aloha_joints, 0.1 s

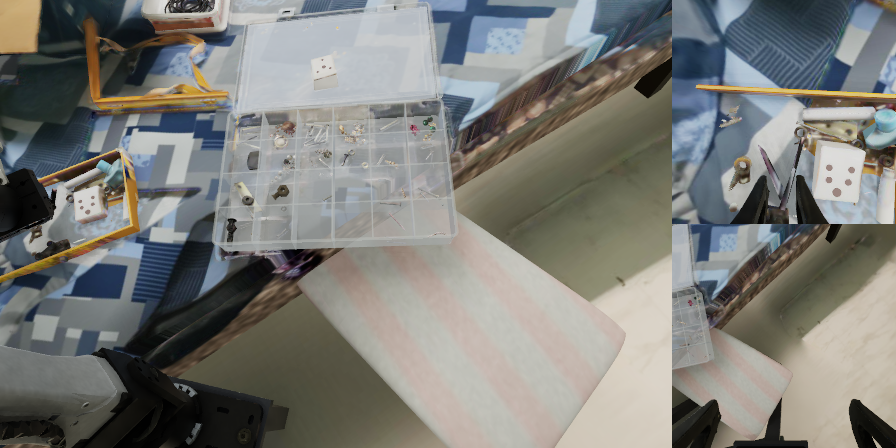R joints -12 77 98 -83 -6 -10, 278 -273 325, 47 0 -88, -1 -100 -1, 93. L joints 57 92 46 -18 9 18, 216 507 55, 38 28 -88, 59 -80 0, 22. Camera 54 -6 559, 37 17 -91, 20 -97 -10
[0.991, 1.601, 0.808, -0.312, 0.164, 0.312, 0.24, -0.206, 1.347, 1.715, -1.456, -0.099, -0.177, 1.00]

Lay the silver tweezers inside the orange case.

[0.990, 1.635, 0.816, -0.294, 0.147, 0.302, 0.20, -0.206, 1.347, 1.715, -1.456, -0.099, -0.177, 1.00]
